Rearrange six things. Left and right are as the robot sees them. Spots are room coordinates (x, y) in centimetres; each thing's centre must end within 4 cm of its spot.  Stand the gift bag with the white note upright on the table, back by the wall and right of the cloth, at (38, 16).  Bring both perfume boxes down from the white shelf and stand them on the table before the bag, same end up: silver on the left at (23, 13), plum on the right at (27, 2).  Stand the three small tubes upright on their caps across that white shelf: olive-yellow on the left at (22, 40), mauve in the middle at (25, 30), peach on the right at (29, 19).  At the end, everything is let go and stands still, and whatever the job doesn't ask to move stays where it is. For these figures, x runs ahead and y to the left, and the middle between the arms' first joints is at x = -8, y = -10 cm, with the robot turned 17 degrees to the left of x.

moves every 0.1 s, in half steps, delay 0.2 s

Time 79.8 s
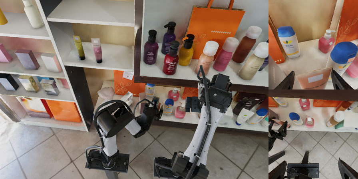C550 R572662361507587548600496492092 L534715402546523586588499453063

L504542492494502502500
L505526496
L506514498498502501495
L506512498498502501495
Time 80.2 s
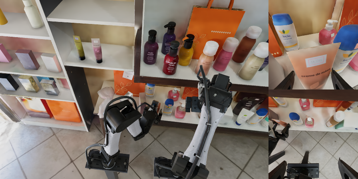C550 R572662361507587548600496492092 L533722401545526585589499453063

L506512500498502501494
L506512500498502501494
L506510500498502501494
L506502500499502498494
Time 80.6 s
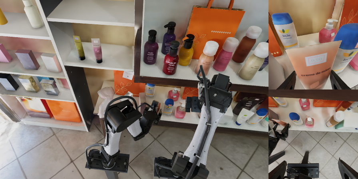C550 R572662361507587548600496492092 L533723401545526585589500453057

L506498500499502498494
L506498500499500498494
L504498501499500498494
L504498501500500500494
